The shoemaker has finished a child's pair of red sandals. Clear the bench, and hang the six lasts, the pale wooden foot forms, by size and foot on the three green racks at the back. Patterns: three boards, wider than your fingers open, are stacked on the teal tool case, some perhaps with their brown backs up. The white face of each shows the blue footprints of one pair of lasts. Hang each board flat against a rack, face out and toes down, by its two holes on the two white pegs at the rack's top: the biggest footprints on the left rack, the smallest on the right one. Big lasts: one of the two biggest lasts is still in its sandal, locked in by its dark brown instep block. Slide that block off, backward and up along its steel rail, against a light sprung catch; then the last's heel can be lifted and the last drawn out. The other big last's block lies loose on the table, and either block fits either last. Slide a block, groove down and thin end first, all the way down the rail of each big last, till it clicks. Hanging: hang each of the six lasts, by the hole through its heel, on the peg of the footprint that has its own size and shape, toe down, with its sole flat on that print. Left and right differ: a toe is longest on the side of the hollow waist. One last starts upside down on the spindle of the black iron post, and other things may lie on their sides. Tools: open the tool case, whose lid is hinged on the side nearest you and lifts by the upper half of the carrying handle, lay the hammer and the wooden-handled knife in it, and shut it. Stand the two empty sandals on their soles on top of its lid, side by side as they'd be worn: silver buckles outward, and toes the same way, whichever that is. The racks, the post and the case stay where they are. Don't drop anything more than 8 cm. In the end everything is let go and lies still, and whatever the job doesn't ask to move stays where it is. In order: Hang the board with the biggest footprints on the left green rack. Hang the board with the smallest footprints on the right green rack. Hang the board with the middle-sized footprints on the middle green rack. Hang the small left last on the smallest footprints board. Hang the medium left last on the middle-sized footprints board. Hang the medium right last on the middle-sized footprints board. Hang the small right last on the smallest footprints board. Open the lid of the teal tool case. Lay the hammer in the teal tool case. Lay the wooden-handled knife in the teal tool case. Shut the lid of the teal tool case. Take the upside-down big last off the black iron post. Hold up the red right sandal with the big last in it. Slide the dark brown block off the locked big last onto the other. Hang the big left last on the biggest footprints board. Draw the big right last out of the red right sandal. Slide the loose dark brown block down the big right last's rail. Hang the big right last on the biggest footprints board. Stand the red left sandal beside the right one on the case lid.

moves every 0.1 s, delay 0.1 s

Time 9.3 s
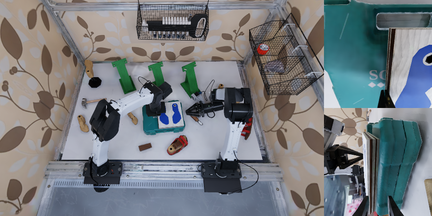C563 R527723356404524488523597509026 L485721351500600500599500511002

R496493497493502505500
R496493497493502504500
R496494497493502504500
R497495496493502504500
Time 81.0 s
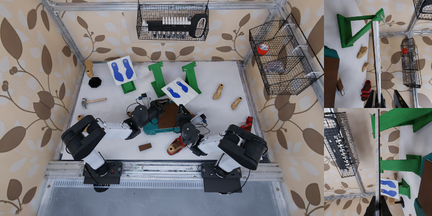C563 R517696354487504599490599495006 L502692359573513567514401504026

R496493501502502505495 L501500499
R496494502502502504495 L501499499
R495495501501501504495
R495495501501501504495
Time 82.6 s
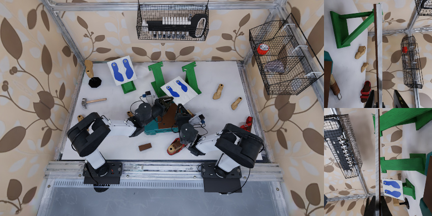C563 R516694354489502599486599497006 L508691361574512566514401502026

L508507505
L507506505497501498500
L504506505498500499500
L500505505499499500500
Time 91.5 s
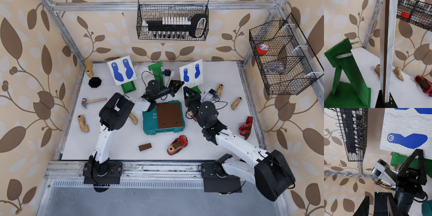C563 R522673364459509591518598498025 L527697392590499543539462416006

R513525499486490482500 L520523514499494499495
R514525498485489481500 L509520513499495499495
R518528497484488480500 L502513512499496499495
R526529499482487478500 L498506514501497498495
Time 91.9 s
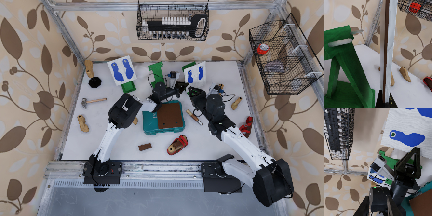C563 R530676366457527586535593489025 L532706396589500546543461418006

R529529499482487477500 L496505513501498498495
R526533497480485476500 L493507513
R523535494480485477500 L492506513
R515531492483487483500 L495503510
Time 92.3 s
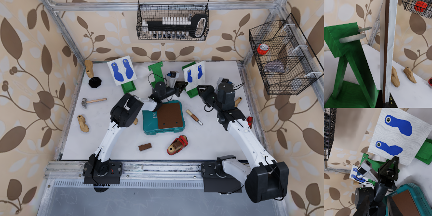C563 R542680369460547579555581480025 L531709400588500548544461419006

R512528490485489486500 L498499504
R511524491486490488500 L501496499
R513520494488492489500 L502496498
R512517496489493490500 L502496498
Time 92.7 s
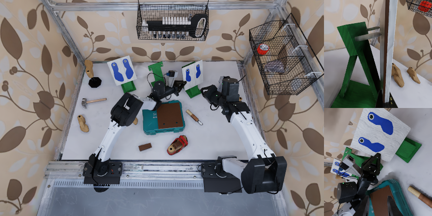C563 R547685368461560570567571476025 L530710402587500549545461420006

R508516494491494492500 L502496498
R506515495492495494500 L501496498
R506513495492495495500 L501497498
R508512497492496495500 L501498499
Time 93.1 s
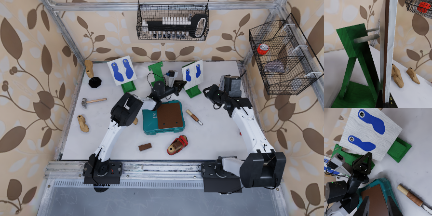C563 R550687368464566565573564476025 L530709402588499548544461419006

R508511498493496495500
R506511497493496495500
R503510496494497497500
R502509496494498498500
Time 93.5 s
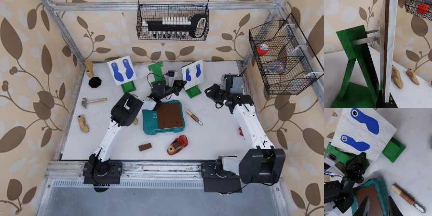C563 R552688368465570563576560476025 L530709402588498548544461419006

R501508496495499499500
R501507497495499500500
R501507497496499500500
R501507498496500500500
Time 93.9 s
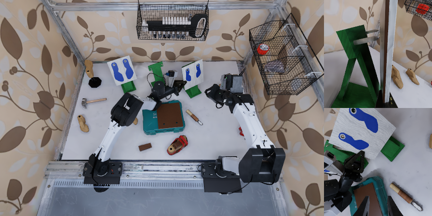C563 R552688368465571561577559476025 L530709402588498548544461419006

R500506498497500500500
R499504498
hold
hold
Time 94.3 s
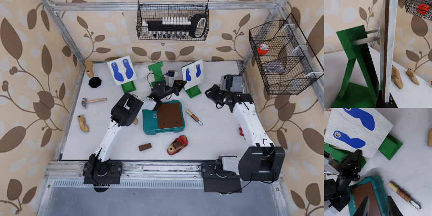C563 R553690367465573559577558474025 L530709402588498548544461419006

hold
hold
L501501499
L503502497
L502502498
L502502498
L502502498
L502502498
L502501498
L501501498
L501501499
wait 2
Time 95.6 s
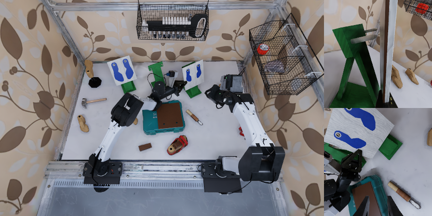C563 R553690367465573559577558474025 L530709401588498548543461419006

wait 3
L500500500498500499495
L500501500495500498495
L500500500493500496495
L500500500492500496495
L500500500491500495495
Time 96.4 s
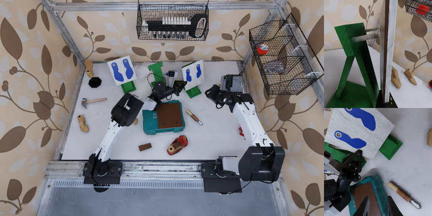C563 R553690367465573559577558474025 L530709401588498548542456421006

L500500500489500494495
L500500500487500493495
L500500500485501492495
L500500500484501491495
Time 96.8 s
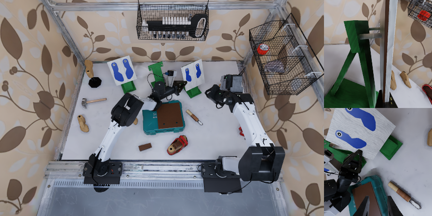C563 R553690368465572560577558474025 L530709401588498548539445427006

L499501500484501491495
L499500500484501491495
L500501500485501492495
L500500500489501494495
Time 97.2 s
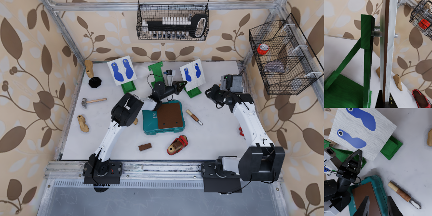C563 R553690368465572560577558474025 L530709401588498548533431436006

L500501500493500497495
L500501500496500499495
hold
hold
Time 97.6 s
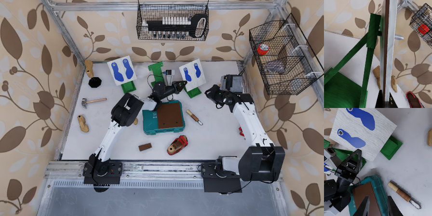C563 R553690367465573559577558474025 L530709401588498548531427439006

R497504498499496503500 L499502500499500500540
R493509496498493507500 L498502500499501500540
R487516494497488511500 L485497495500501500536
R483521493497484514500 L473491490501501500510
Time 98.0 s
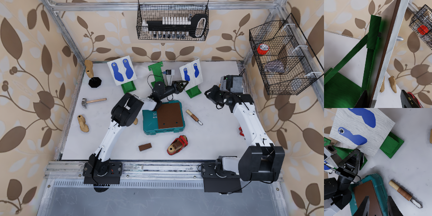C563 R552692366460571557575562476025 L530708401588497548531427439049

R484517495497485512500 L475491489501501500505
R482517493498483513500 L476479492503500500500
R480516493499481515500 L480470493506500500500
R478522490498479518500 L480476488500499506500
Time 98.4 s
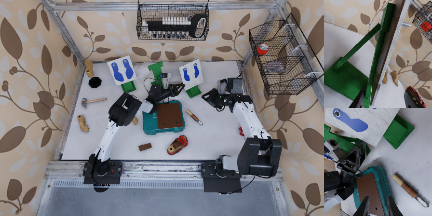C563 R548698365444568548569570482025 L523712397587501549533425442053

R476524488497478520500 L479484487494497511500
R475522487498477521500 L479488481489496516460
R475519487499477521500 L479491476485496520460
R476518487499477522500 L477497472483496523471
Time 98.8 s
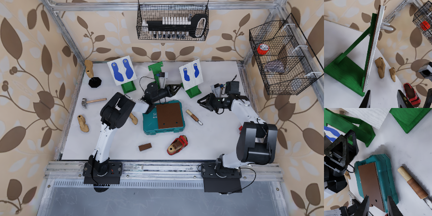C563 R542708362425559532559580490025 L518705392586512550541425448014

R477518486499477522500 L475504471481496525492
R477516486499478523500 L474513469479496526500
R478512487500479523500 L471520467477496527500
R478510487500479524500 L468524465477496528500
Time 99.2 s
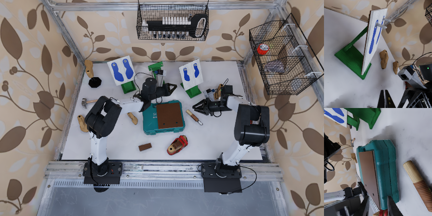C563 R536717359411545513545589497025 L513700386580534550556427461002

R478510486498480524500 L466523464477496528500
R479507486497482522500 L465519463478496528500
R480502484497485519500 L465513463479496527500
R480498486497491515500 L464509462480496527500
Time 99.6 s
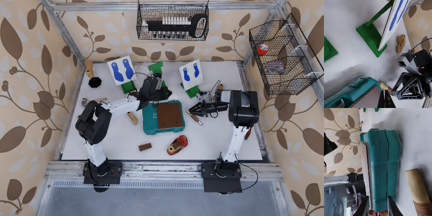C563 R531725357405529494529596504025 L505705377566561543574436478002

R479497488497496511500 L463509461480496527500
R484495491496499508500 L461512460479496527500
R490496494495500506500 L459514459479496527500
R496495498495501505500 L457515458479495527500
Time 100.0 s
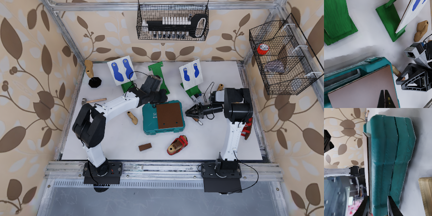C563 R526725355403524490523597507025 L498707369549580533587451489002

R497495498494502504500 L457515457479494527500
R497495498494501504500 L457516458479494528500
R497496498494501504500 L457518458478494528500
R498496497494501503500 L457524460477494528500
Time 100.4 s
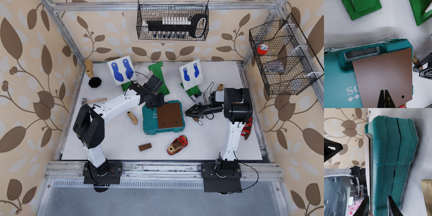C563 R526725355403522490521597506025 L491708361531592523595469499002

R498498498496501502500 L457529460477494529500
R499498499 L464523467481495523500
L470517473484496520500
L475511478487497517500
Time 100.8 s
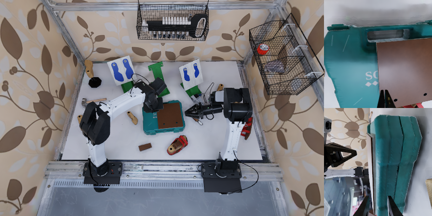C563 R526724355402520491519598504025 L485715354512599508599487507002

L482513483490498514500
L486517483491498511500
L487517484493499509500
L487514486494499508500
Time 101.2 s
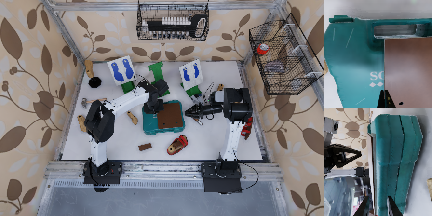C563 R526724355402519490519598503025 L485718353507600505599493508002

L489512487494499507500
L490513487494499507500
L491514488494499508500
L493513488494500507500
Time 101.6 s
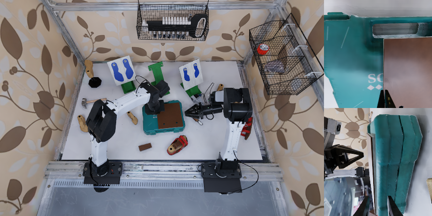C563 R526724355402519490519598502025 L486720353506600504599494509002

L493512489495500507500
L493507491496499506500
L491504492496499505500
L490503492496499505500
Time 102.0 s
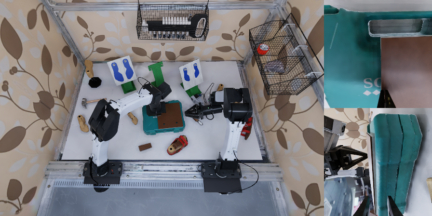C563 R526724354402519490519598502025 L487722353505600503599495509002

L489503491496499506500
L488503491496499506500
L488503491496500506500
L489503492496500505500
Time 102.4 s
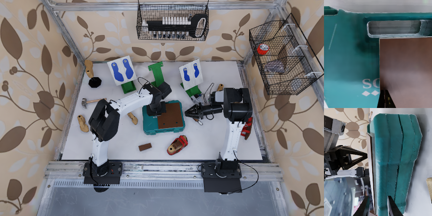C563 R526724354402519490519598502025 L487723353505600504599495509002

L490503492496500505500
L492502493496500504500
L494502495497500503500
L495502496498500502500
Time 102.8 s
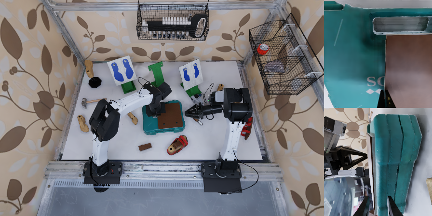C563 R526724354402519491519598503025 L485723351502600501600498509002

L497502497
L497502498
L498502498
L498502498
L498502498
L498502498
L498502498
L498502498
L498502498
L498502498
L498503498499499501500
L498504497
L498504497
L497504498
L497504498
L497504498
L498504497
L498504497
L498504497
L497504498
L497504498
L497503498
L497503497
L498503497
L498503497
L497503498
L497503498
L497503498
L498503497
L498503497
L496504496499498502500
L494506496498497502500
L494506496498497502500
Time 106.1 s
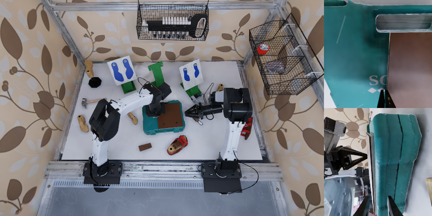C563 R526724354402520490520598503025 L485723351502600501599498510002

L494505496498498502500
L495505495498498502500
L495505495498499502500
L495505495498499502500
L495505495498499502500
L495505495498499502500
L495505495498499502500
L494506494498499503500
L493507494497499503500
L493507494497499503500
L493507494497499503500
L493507493497499503500
L493507493497499503500
L493507494497499503500
L493507494497499503500
L493507493497499504500
L493507493497499503500
L493507494497499503540
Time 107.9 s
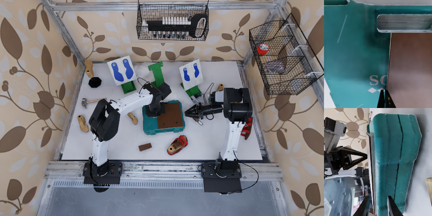C563 R526724354402520490520598503025 L485723351502600501599498511002

L493507494497499504540
L500507495498499501540
L508508498499500498540
L512508498499500496534
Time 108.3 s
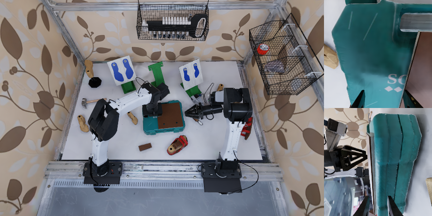C563 R526724354402520490520598503025 L478722350492600499599508513070

L516510500499501494515
L519510501500501493500
L519511501500501493500
L519510501500501493500
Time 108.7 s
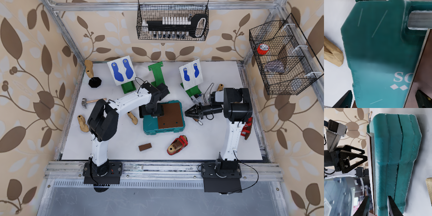C563 R526724354402520490520598503025 L477722349491600499599509513084

L519510501500501493500
L519510501500501493500
L519510501500501493500
L519510501500501493500
L519510501500501493500
L519510501500501493500
L519510501500501493500
L519510501500501493500
L519510501500501493500
R506496501 L520501506502501491500
R512492502500502500500 L521492511504501489500
R511493503 L518483511505502489500
R508495503500500500500 L514474511505501489500
R499500502 L509473508504502490460
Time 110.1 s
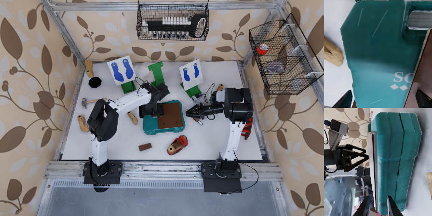C563 R528723354402519491519598502025 L478722349493600498599507513084

R491505501 L503473505504503492460
R493507500 L504478506504503492460
R494506500 L506485507505503492461
R498502504 L510495505504503494470
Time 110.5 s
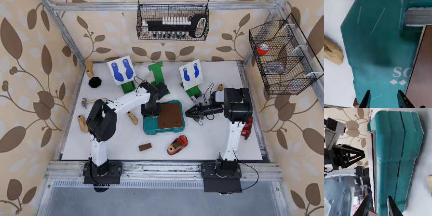C563 R526724354403520489520598503025 L477720349494600497599506511015

R500501504 L513500504503502494491
R500500503 L517501505503501494500
R500500502 L517503506503501494500
L516504504502501495500
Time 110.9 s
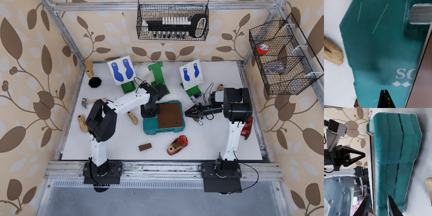C563 R526724354403520490520598503025 L477722348494600497599506510002

L517505505502501495500
L518503506503500495500
L519503507503500495500
L520502507503500494500
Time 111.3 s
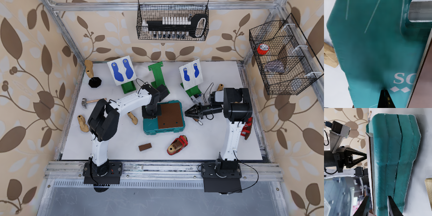C563 R526725354403520490520598503025 L478724348493600496599507509002

L520503507503500494500
L520502507503500494500
L520502508503500494500
L520502508503500494500
